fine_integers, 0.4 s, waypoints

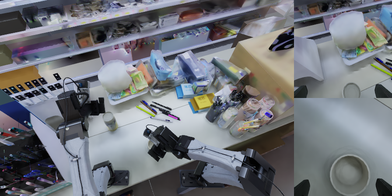R 148 1 64, 29 47 -83, 84 -54 -1, 92. L 276 278 303, 84 0 -54, 0 -100 0, 92. Camera -127 13 908, 56 3 -83, 1 -100 -3
14795,58,6418,-24265,-13282,-7233,9220,27552,27760,30296,-27580,-69,-15001,9220

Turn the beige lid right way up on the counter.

15353,112,5765,-24322,-13194,-7369,9220,27553,27760,30299,-27580,-68,-15002,9220
